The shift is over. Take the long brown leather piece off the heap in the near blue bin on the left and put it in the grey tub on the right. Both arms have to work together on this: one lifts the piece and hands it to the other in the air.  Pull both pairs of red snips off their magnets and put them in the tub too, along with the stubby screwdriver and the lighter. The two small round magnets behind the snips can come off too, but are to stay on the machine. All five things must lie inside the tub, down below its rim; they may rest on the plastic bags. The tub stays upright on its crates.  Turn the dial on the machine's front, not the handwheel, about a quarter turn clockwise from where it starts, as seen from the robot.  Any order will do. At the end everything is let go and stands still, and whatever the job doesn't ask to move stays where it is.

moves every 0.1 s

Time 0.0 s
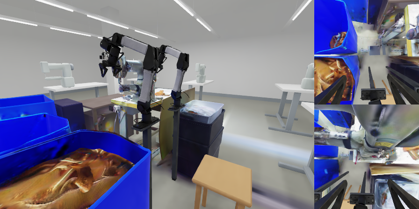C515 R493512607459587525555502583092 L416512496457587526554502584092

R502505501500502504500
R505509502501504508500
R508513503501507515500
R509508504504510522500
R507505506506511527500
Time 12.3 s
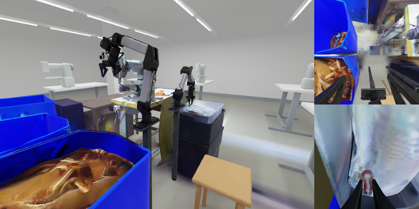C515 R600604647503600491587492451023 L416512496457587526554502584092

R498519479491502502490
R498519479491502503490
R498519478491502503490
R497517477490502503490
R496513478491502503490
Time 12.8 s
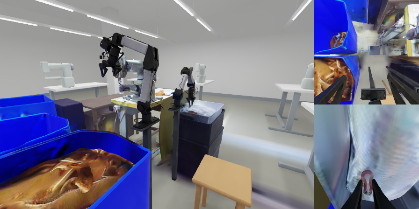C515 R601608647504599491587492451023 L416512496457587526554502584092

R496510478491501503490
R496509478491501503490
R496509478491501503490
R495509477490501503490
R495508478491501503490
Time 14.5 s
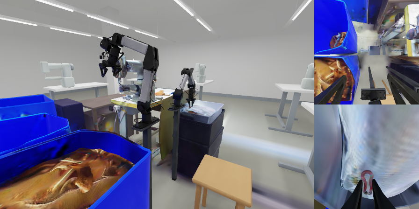C515 R600610642501598482587490451023 L416512496457587526554502584092

R500500501500500500514
R500500501500500500513
hold
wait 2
R500485502502499499500
R500469502504497499500
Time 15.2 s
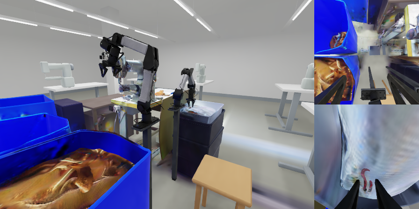C515 R600610641500598481587490451036 L416512496457587526554502584092

R495455501510492499500
R490441501516487498500
R487437504522483497500
R488443512527480496500
R487453514529478496500
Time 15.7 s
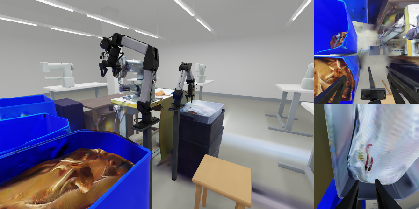C515 R593595635502600493592495462036 L416512496457587526554502584092

R486459515529477497500
R486459517530477496500
R487456519531477496500
R487454519532477495500
R486453518532477495500
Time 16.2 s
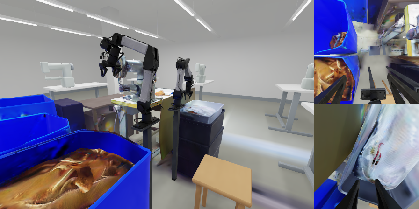C515 R585584632500599517599503483036 L416512496457587526554502584092

R485453517532476495500
R483453517532476495500
R481453516532476495500
R479454515532476496500
R476454514532476496500
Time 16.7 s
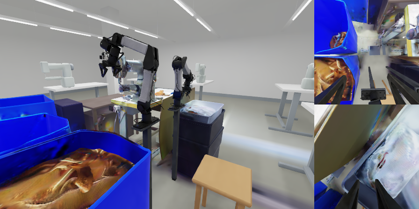C515 R577573630494591541600504506036 L416512496457587526554502584092

R474454514533475496500
R470455513533475496500
R468455512533475496500
R465456511533475496507
R464456511534475496507
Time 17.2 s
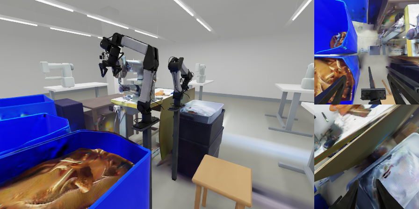C515 R565564629480578560596501529041 L416512496457587526554502584092

R461457510534475496508
R458458509534475497505
R455458508534475497508
R451458507534474497506
R449459506535475498508
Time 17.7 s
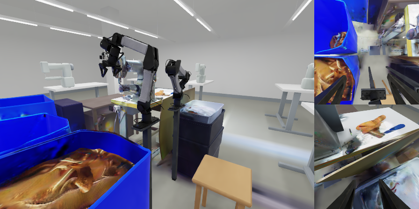C515 R550558627464560571587494549054 L416512496457587526554502584092

R449459505535475498505
R463464505529481498500
R464462505528482499506
R461461504529481500506
R466466502526484500500
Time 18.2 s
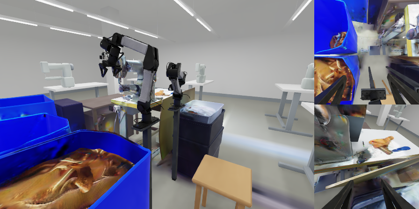C515 R535553627448544573575483564062 L416512496457587526554502584092

R464463501527483501505
R461461500529483501505
R466463500527484500500
R465461499528484501506
R462458499530483502506
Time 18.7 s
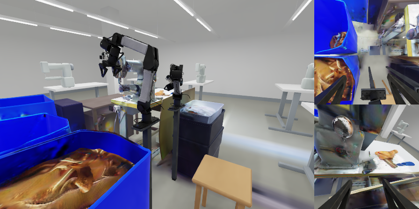C515 R524550626435531570564474572071 L416512496457587526554502584092

R467463497527485501500
R465461497528485501508
R463459497530485502508
R467463497527486502500
R468466502527490501500
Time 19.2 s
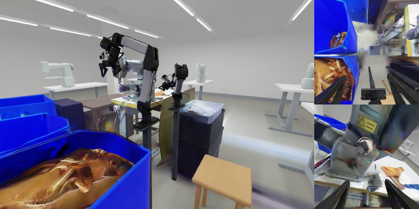C515 R510546624422519560550462578080 L416512496457587526554502584092

R465463507530492500500
R467464505529492499500
R471464509529496499500
R476461513531499499500
R474458513532499499500
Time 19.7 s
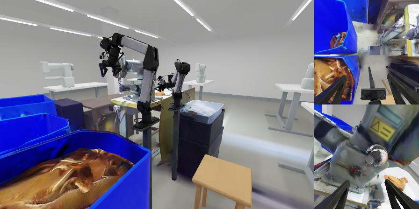C515 R497548625417517553540453579080 L416512496457587526554502584092

R478456514530500499500
R486451513529501501500
R488451512528501502500
R488457510525500502500
R487459509523499502500
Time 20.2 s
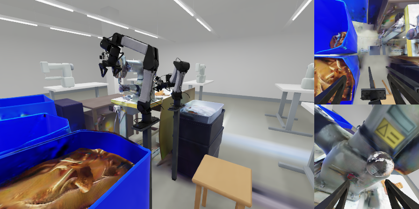C515 R492547629417515554538444574080 L416512496457587526554502584092

R487458509523499503500
R487457508523499503500
R487457507523499503500
R487457507523499503500
R490457506522499504500
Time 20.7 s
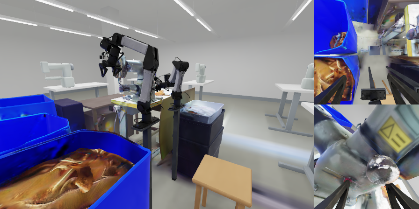C515 R489547631418515555536439571080 L416512496457587526554502584092

R492457504521498505500
R493457502520498505500
R493457501519498505500
R493457501519498505500
R493457501519497505500
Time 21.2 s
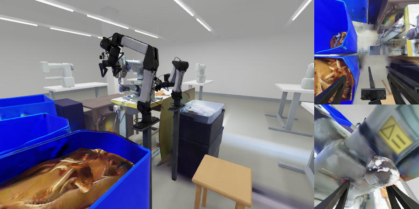C515 R489546632418514556536437568080 L416512496457587526554502584092

R494459500518498505500
R496466498515498505500
R498476497510498504500
R500485499506499503500
R500493499503499502500
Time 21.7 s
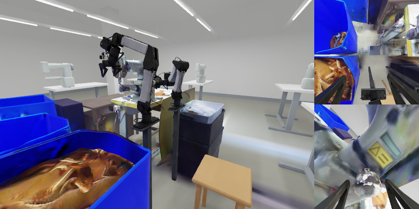C515 R487537632417503555537429560080 L416512496457587526554502584092

R501497500
hold
R501503501
R501503501
R501503500
R501503500
R501503500
R501503500
R501503500
R501503500
R501503500
R501503500
R500503500
R501503500
R501503500
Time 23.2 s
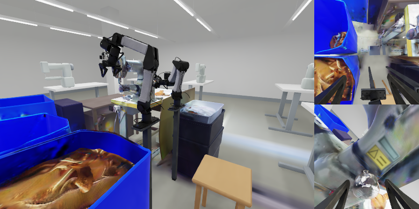C515 R487536631416501555537428559080 L416512496457587526554502584092

R500504501498501499488
R500504501498501499488
R500504501498501499467
R500502501499500500474
R500501500500500500487
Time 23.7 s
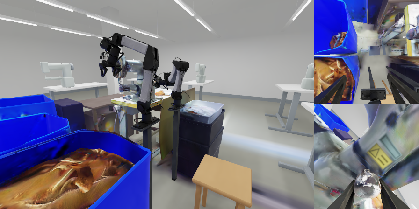C515 R487536631416502555537429560052 L416512496457587526554502584092

R499501500500500500491
R500501501500500500491
R500501501500500500491
R500501500487500508490
R500501501475500516490
R500501501457501527490
R500501500445501535490
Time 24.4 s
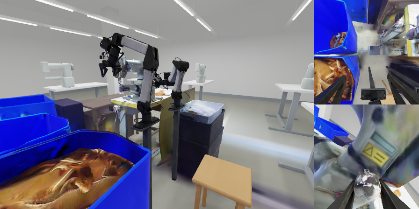C515 R487536632416502554547451574052 L416512496457587526554502584092

R499501500436500541490
R499501500432500543490
R500501500431500544490
R499501500432500543490
R499502499443500536490
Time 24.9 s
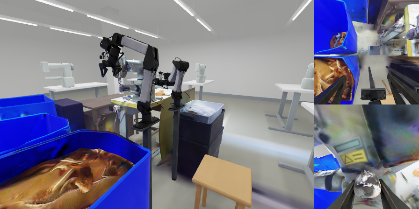C515 R487536632416502554550539577052 L416512496457587526554502584092

R499502499454500529490
R499502499470500519490
R499501499482500511490
R499501499491500506490
R499501499495500503490
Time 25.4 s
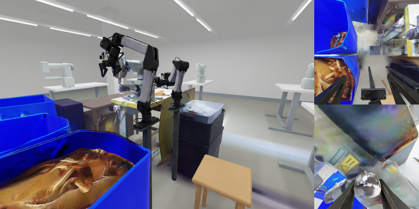C515 R488536632416501554540570560052 L416512496457587526554502584092

R499501499497500501490
R499501499
R499501499
hold
R499501499499500500522
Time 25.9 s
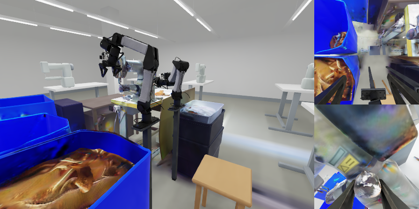C515 R488536632416502554539571559054 L416512496457587526554502584092

R499501499499500500522
R499501499500500500515
hold
R499498499
hold
R511499491501500496500
R522499482501500492500
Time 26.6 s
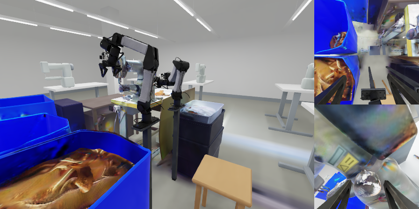C515 R489535631416503555540571558072 L416512496457587526554502584092

R525506469502499485500
R522521462500497478500
R511533471495496480500
R502547472493496476494
R494552471494495474494
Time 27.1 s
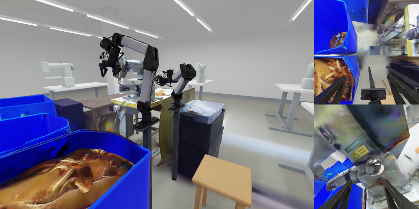C515 R494535620417514554550560562068 L416512496457587526554502584092

R490551465497495471492
R491543464501496471495
R495543468502499470494
R497543471503501469500
R499539474505502469494
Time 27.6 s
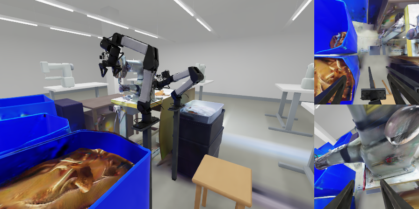C515 R486550602420541544559543568058 L416512496457587526554502584092

R500534476507503469495
R500528480508504471493
R499523482509504472500
R496528488508505473494
R494530491507506475500
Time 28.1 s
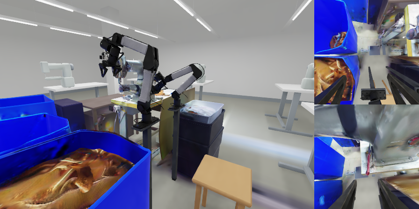C515 R482562587435564542564515575048 L416512496457587526554502584092

R496520500506507483500
R493514510505507491500
R490510517504507497500
R485510517503505499500
R482507516503503501500
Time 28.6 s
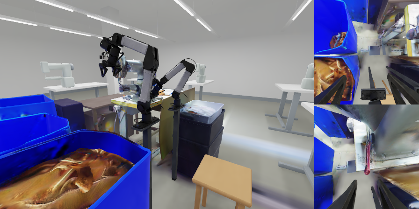C515 R480573587449573545568501574047 L416512496457587526554502584092

R485499514503503503500
R486497513503502504500
R487498513503501503500
R488501514503501502500
R489503513
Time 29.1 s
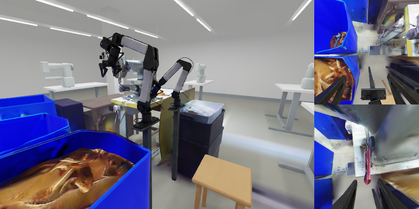C515 R477575590448571547569502572047 L416512496457587526554502584092

R489502511
R490503510
R490503510
R492502508
R493501506
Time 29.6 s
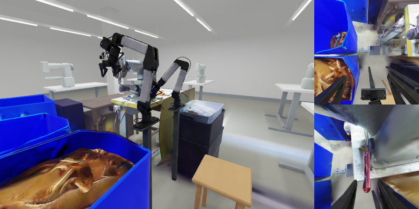C515 R475576592448570549570502572047 L416512496457587526554502584092

R494499505
R495500504
R496501504
R496501504
R496500503
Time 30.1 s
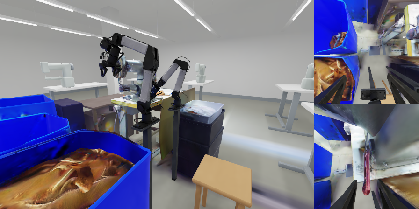C515 R475577593448570549569501572047 L416512496457587526554502584092

R496498502
R496497501
R497497501
hold
hold
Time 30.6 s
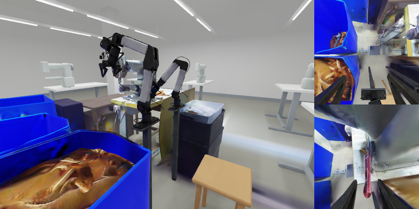C515 R473576593447570548569502573047 L416512496457587526554502584092

hold
hold
R501501500500501500460
R501501500500501500460
R501501500500501500475
R501501501500501500486
